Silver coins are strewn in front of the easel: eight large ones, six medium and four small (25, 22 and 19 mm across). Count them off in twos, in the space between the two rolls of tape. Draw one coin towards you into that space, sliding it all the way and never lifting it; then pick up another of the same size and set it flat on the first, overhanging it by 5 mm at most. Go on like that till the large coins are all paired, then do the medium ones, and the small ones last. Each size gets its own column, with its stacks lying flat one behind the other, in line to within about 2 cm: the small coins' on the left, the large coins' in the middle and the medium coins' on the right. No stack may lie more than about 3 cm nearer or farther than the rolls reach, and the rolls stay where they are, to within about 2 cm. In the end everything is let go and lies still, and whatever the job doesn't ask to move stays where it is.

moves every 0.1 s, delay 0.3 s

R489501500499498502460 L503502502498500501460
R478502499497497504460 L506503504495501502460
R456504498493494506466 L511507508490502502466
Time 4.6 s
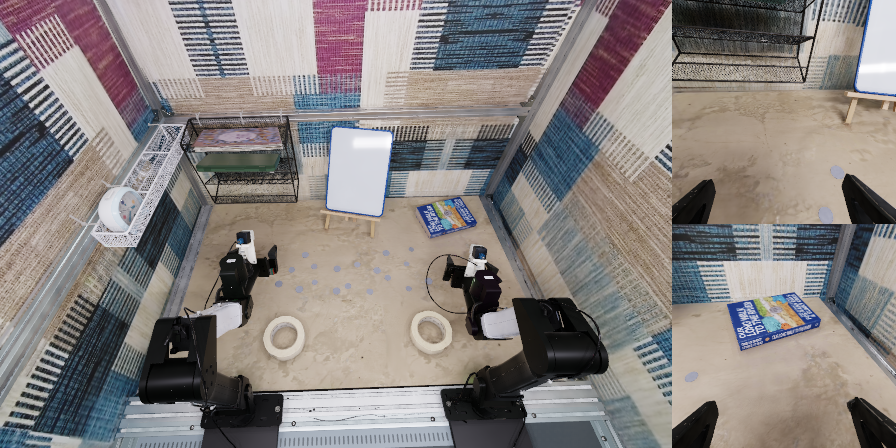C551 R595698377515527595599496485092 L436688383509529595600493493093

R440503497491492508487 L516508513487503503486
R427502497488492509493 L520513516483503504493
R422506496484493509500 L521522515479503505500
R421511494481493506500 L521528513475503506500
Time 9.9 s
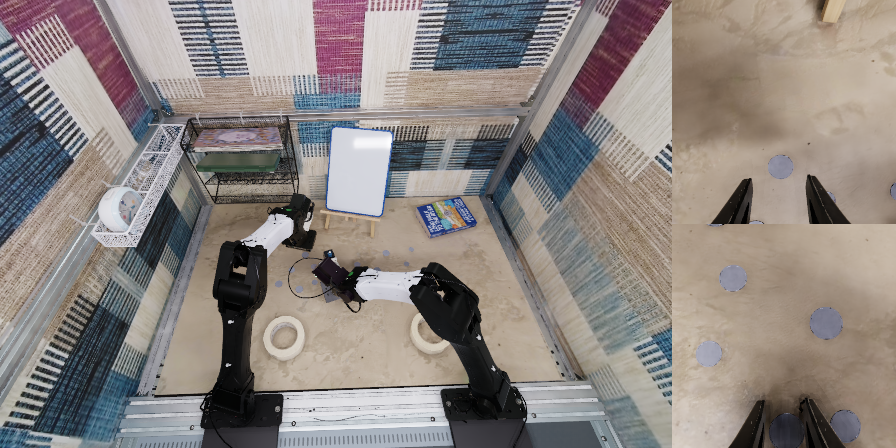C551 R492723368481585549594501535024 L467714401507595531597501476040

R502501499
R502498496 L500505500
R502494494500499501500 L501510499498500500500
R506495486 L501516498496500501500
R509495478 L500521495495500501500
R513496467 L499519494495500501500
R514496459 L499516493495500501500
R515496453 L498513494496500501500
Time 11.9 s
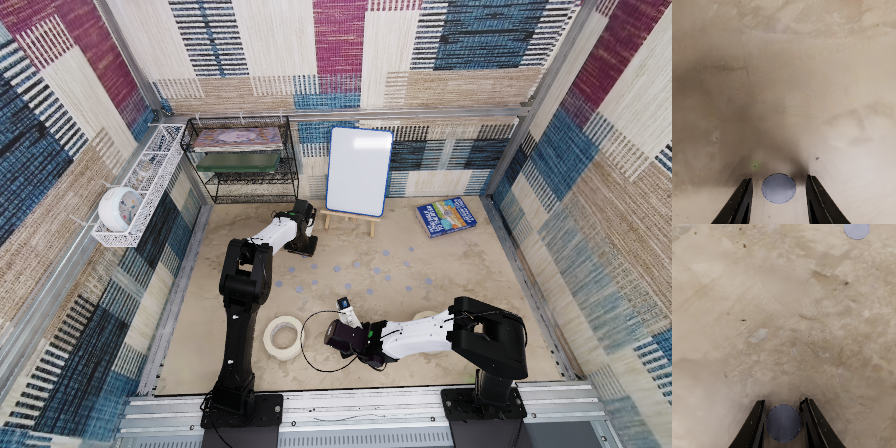C551 R503723326478584550592501539024 L467723400506597525597501475040

R518504478498502497500
R516503483498501497500
R516502486497501497500
R516502489497500496500
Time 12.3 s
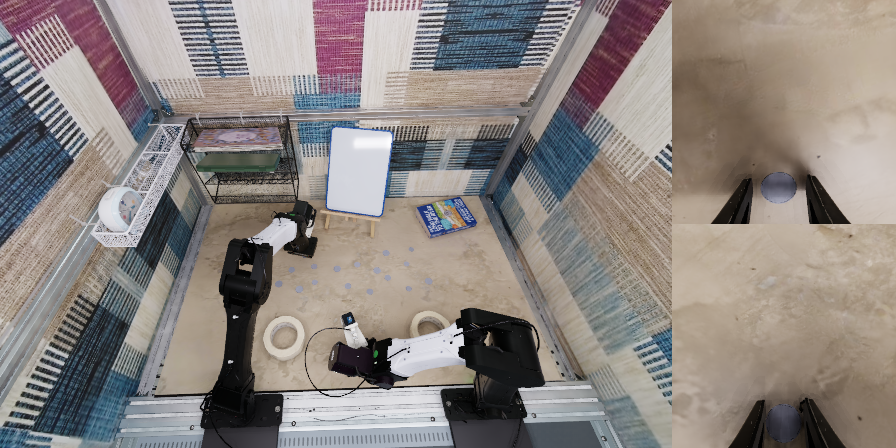C551 R505723318477583551592502538024 L467724399506597525597501475040

R515503491496500496500
R514503492497500496500
R513502492497500496500
R513502492497500496500
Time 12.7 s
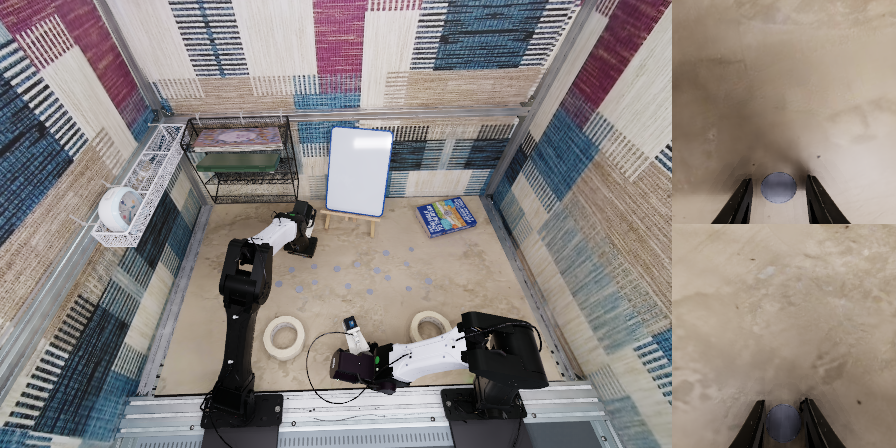C551 R506723316477582552593502538024 L467724399506597525597501475040

R511502493497499497500
R508502496498500497500
R505502498
R502501499
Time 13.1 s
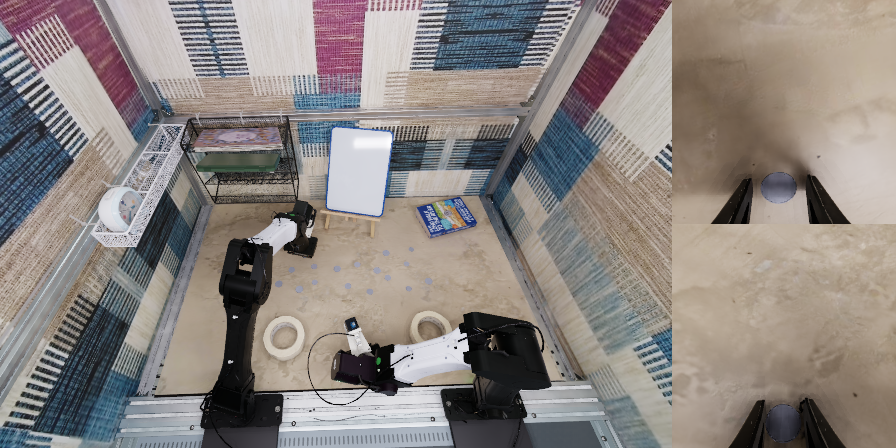C551 R508723315478583551593501537024 L467724399506597525597501475040

R501501499
hold
hold
hold
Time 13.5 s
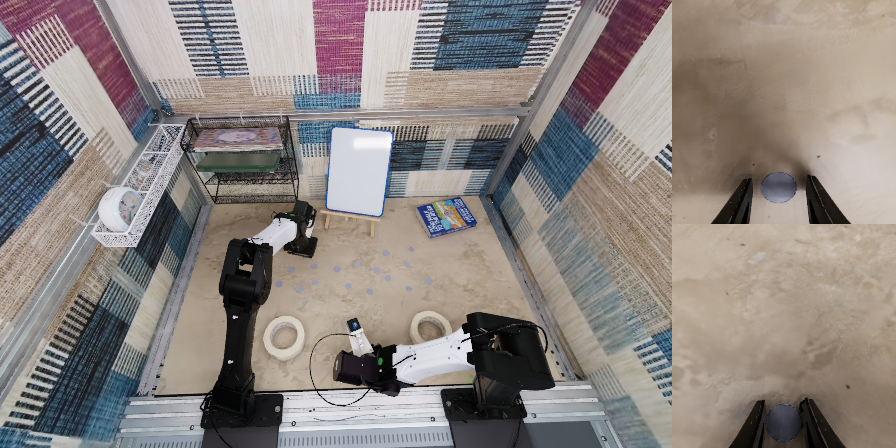C551 R508723314479584550593501537024 L467724399506597525597501475040

hold
hold
R493486504503499506516 L500501499499500501476
R487471507505500512516 L500501499499500501476
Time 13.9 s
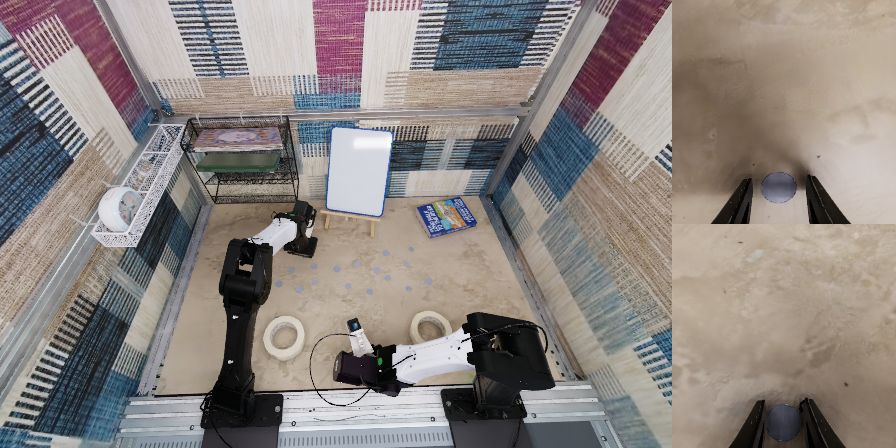C551 R509723314480584550593500537024 L467724399506597525597501475040

R485458508505500517509 L499500500500499501487
R481445511506500522500 L499500501500499500492
R488450517505501520500 L500500501500500500492
R496461522504502516500 L500500501500500500492
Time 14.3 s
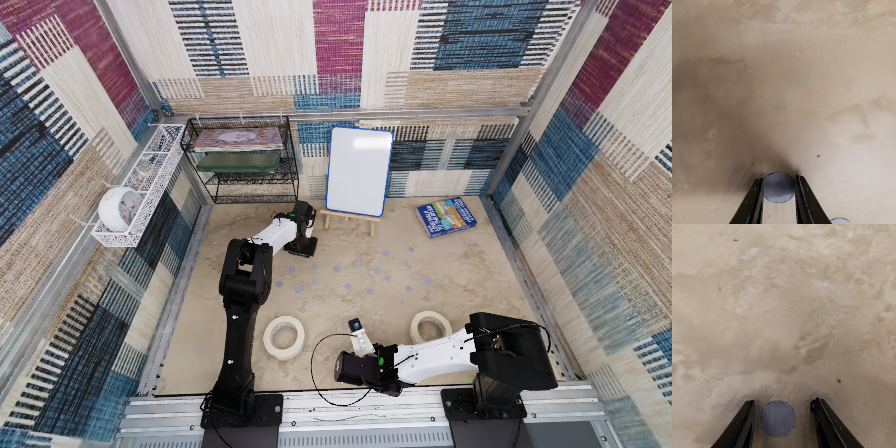C551 R510720314478584550593502537039 L467724399506597525597500475024

R514476536502503510500 L501488503503500499490
R528483549502504507500 L501476506505500499490
R541484561501504505500 L503464506508500498490
R545482566502503504500 L504453507511500497490
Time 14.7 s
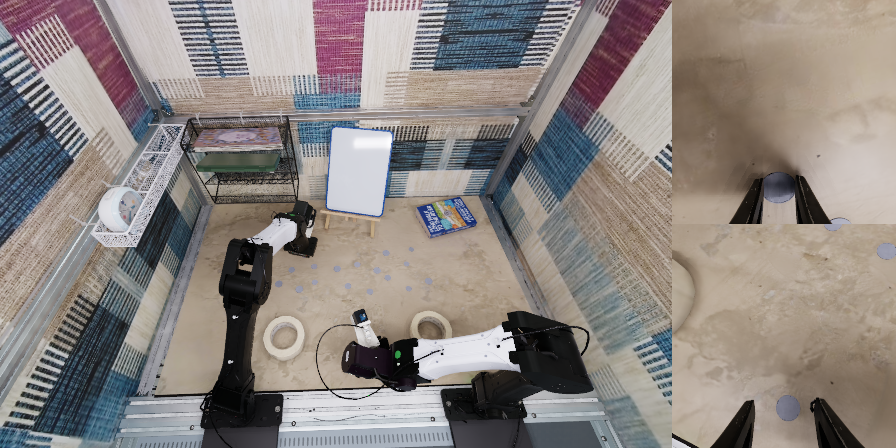C551 R511711318470581550592512537039 L467724399506597525597500475024

R546482568502501502500 L508450502512499496490
R549484568501499499500 L513450500514500496490
R552486566500497496500 L524460482512499495490
R552484566499497495500 L532470468511499495490
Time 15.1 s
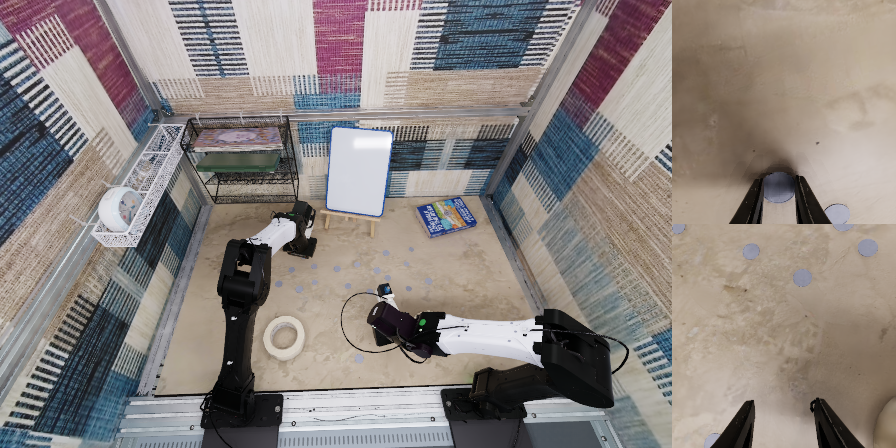C551 R530710337478584549596511524039 L466720397506597525597500475024

R550483568498496495500 L539475454511498495490
R553486567497496494500 L543474451512497494490
R550488560496496495500 L545472451513496492490
R546489553496497495500 L546472452513494491490
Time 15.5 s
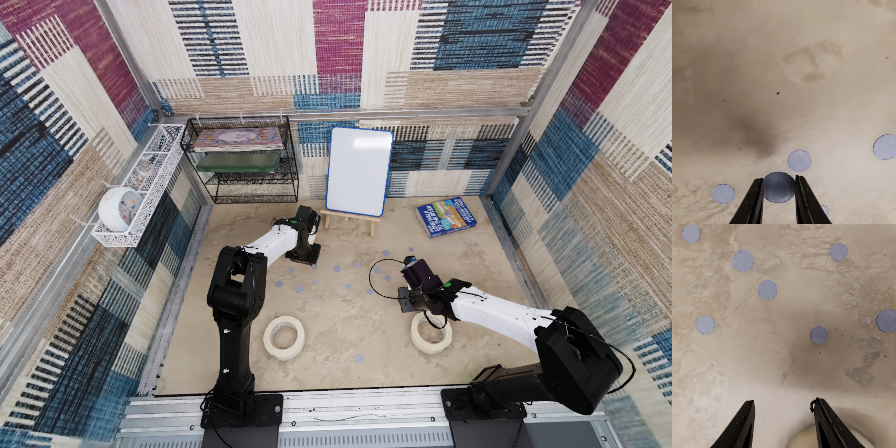C551 R552710356487590542598506517039 L473717381507597524596499473024

R532497538496496496500 L546474450512493490490
R522506528496496497500 L547477448511493490490
R512508516497496498500 L546479445509492489490
R506504513 L546480444507491488490
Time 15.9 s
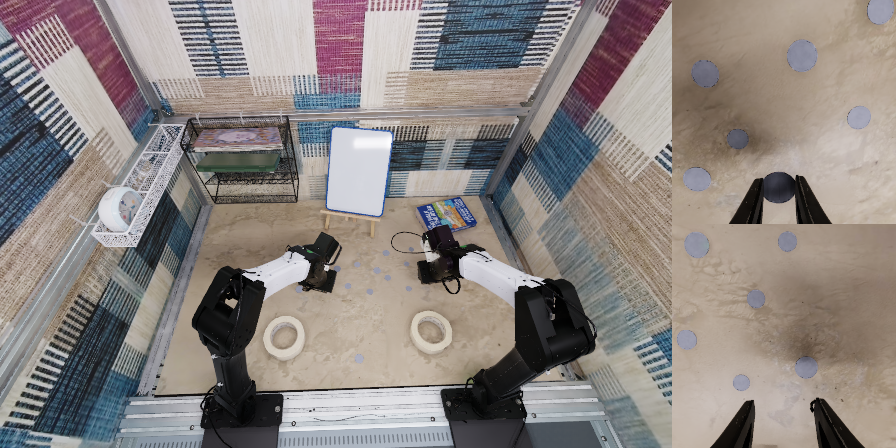C551 R568710372494594533599502514039 L487715358510596526596498471024

R504497514504499500500 L546481442505491488490
R503494517506499500500 L546481441504490488490
R503493519507500500500 L541482446503490490490
R503492519507500500500 L535484451502490491490
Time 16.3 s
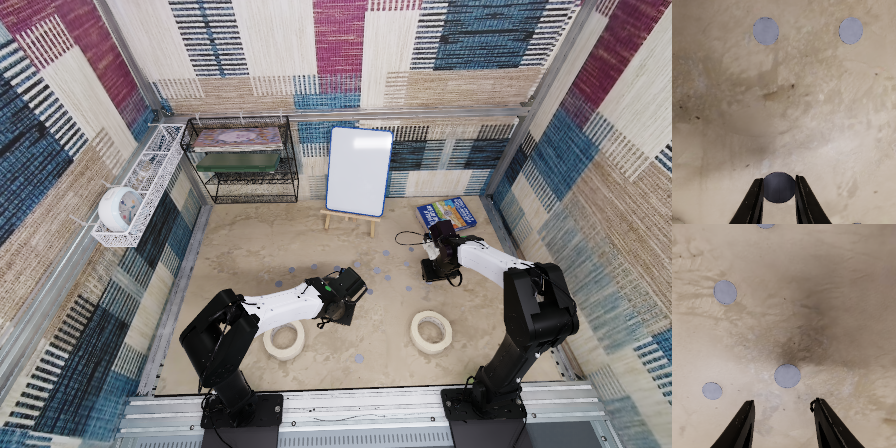C551 R570715371495597523598501517039 L501714334515595527595494470024

R503490520508501500500 L523492467501489495490
R503489521509501500500 L517500480501490498490
R503490521509501501500 L511502495502492499490
R503490520509501501500 L509500503503494499490
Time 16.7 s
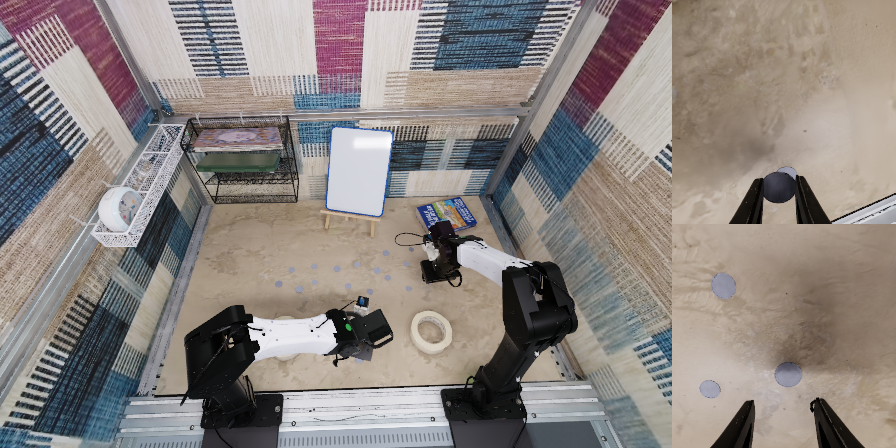C551 R570716370495598521598501518039 L511713313517595525595490471024

R502490519508501501500 L509495507503495497490
R501491516507500500500 L510494507504497497490
R500494511505500500500 L511493507504498497490
R500497505 L511491507504498496490
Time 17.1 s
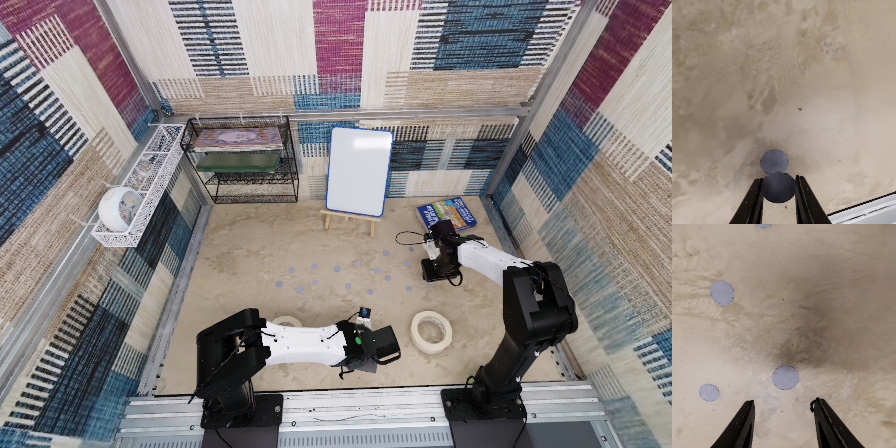C551 R571715372495597524599501517039 L511717310512596524597494477024

L512489508504498495490
L513488508504499495490
L513488508504499495490
L513488508504499495490
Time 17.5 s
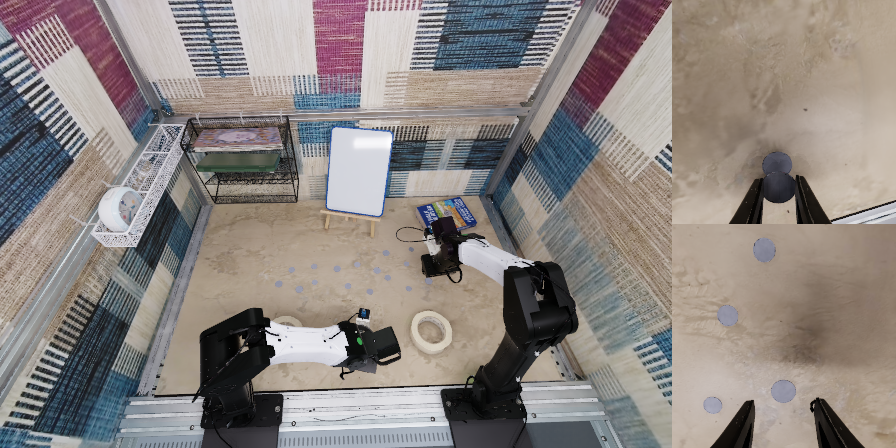C551 R571714376494596529598501517039 L510718310511597524597495478024

L510490507504499496490
L506493504503499497490
L504495503502499498490
L503496501
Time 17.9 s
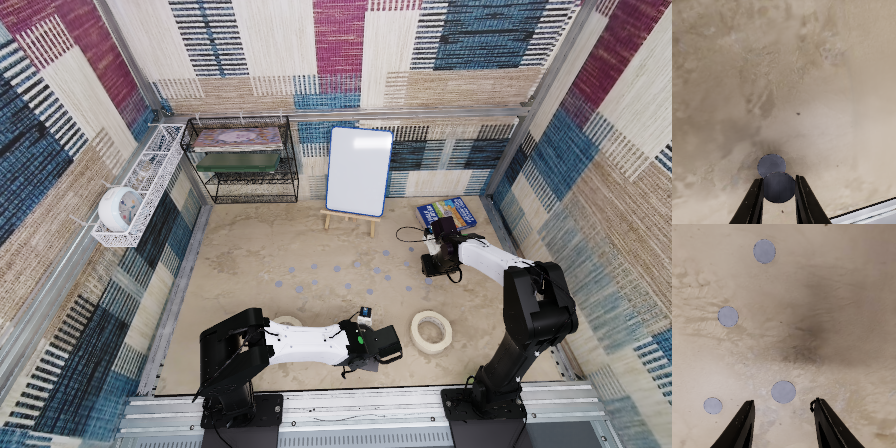C551 R571714376494596529598501517039 L512717311512596526597493478024

L503497500
L502498499
L502498500
L501498500
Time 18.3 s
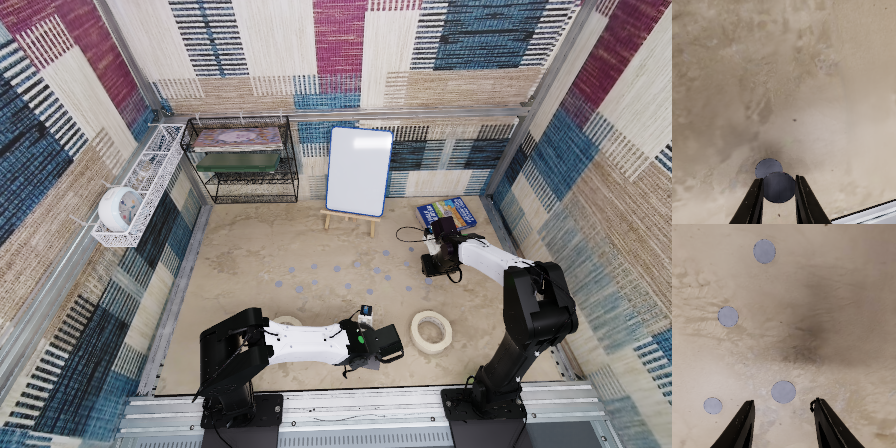C551 R571714376494596529598501517039 L513716312513595528597493479024

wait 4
L497508500499500502490
L493517499498500506490
L492521499498500507490
L490525498497501508490
L490522498497501508490
L491519498498500506490
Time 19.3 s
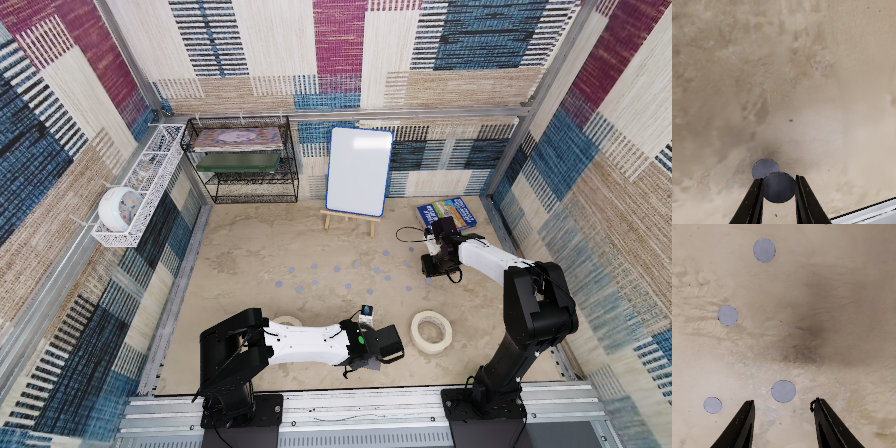C551 R571714375494596528598501517039 L513717312512595527597493479024

L492516498498500506490
L492514498498500505490
L492513499498500505490
L492512499498500505490
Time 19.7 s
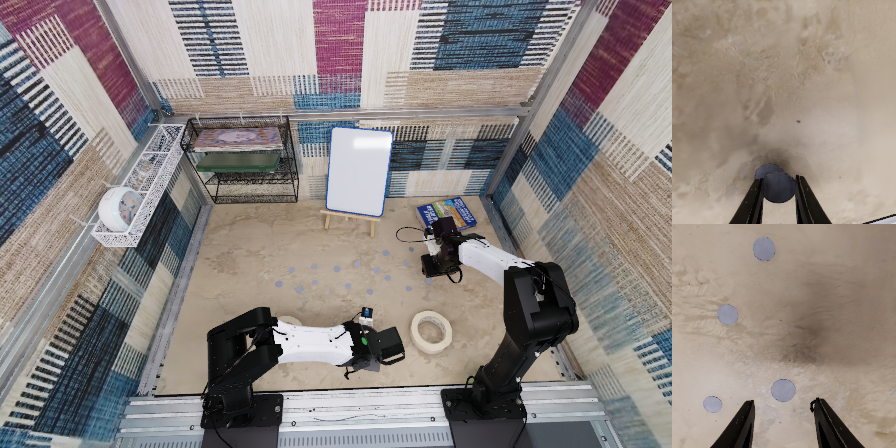C551 R571714375494596528598501517039 L513719312510596527598496479024

L492512499498501505490
L492512498498501505490
L493511498498501504490
L495507498499501503490
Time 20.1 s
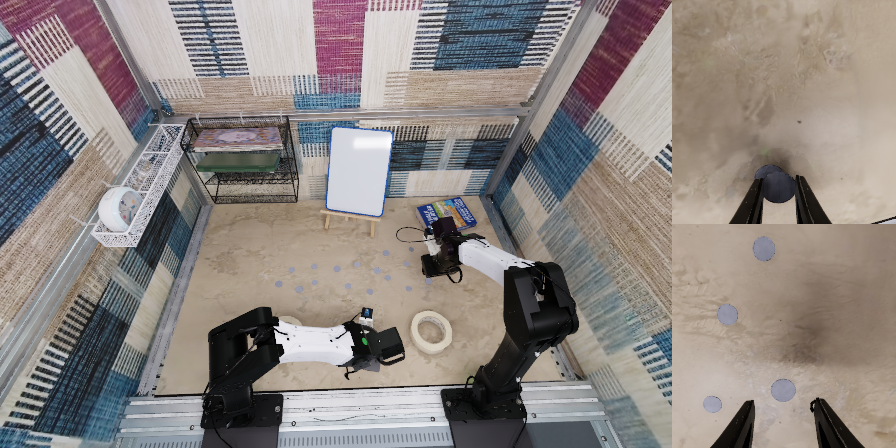C551 R571714375494596528598501517039 L512720312509596526598497479024

L496504499
L497503499
L497503499
L497502499
